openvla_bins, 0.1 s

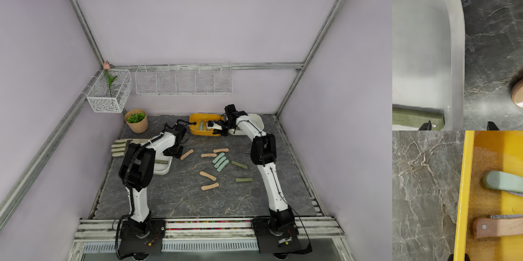R 120 15 1055, -60 38 70, -1 -88 47, 6. L -140 144 940, -19 46 87, 97 25 8, 45. Camera 875, 1 -64 -77

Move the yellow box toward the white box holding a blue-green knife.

129 128 128 129 128 127 82 128 128 128 128 127 127 3
